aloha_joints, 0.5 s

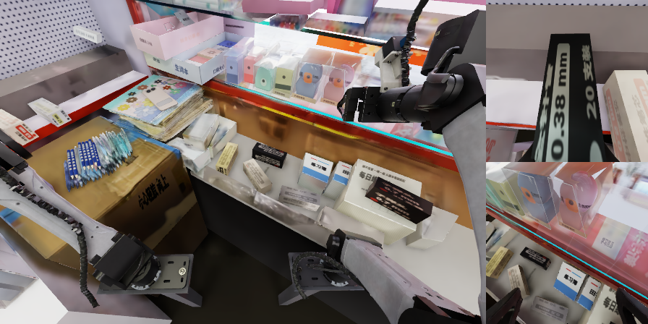R joints -18 52 65 -49 -14 -10, 272 -274 375, 82 0 -57, 0 -100 0, 93. L joints 60 127 112 -19 0 0, 313 782 263, 40 72 -56, 87 -49 0, 38. Camera -104 5 624, 65 -2 -76, -2 -100 1
[1.053, 2.225, 1.963, -0.332, -0.008, -0.005, 0.41, -0.306, 0.900, 1.129, -0.861, -0.251, -0.182, 1.00]

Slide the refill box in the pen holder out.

[1.055, 2.104, 1.752, -0.380, -0.008, 0.022, 0.70, -0.306, 0.900, 1.129, -0.861, -0.251, -0.182, 1.00]
